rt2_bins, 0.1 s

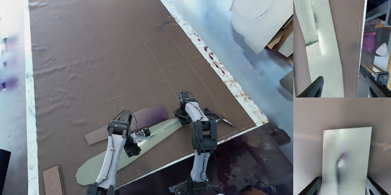R 381 -348 17, 0 1 -100, -99 -13 0, 72. L 283 5 188, -19 -24 -95, -98 -6 21, 71. Camera 68 22 1063, 47 -18 -86, -36 -93 0

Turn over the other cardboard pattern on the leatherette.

0 127 127 128 128 128 128 73 128 128 128 128 128 128 60
